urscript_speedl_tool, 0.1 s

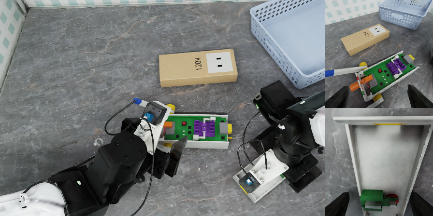R 200 691 209, 2 100 -3, -58 3 81, 91. L -49 592 259, 47 48 74, 84 2 -54, 87. Camera 713, -8 88 47, 100 9 0

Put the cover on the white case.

speedl(in_tool([0.001, 0.000, 0.013, -0.02, -0.01, 0.01]), a=5) # right
rq_move(0) # right
speedl(in_tool([0.000, 0.000, 0.000, 0.00, 0.00, 0.00]), a=5) # left
rq_move(15) # left
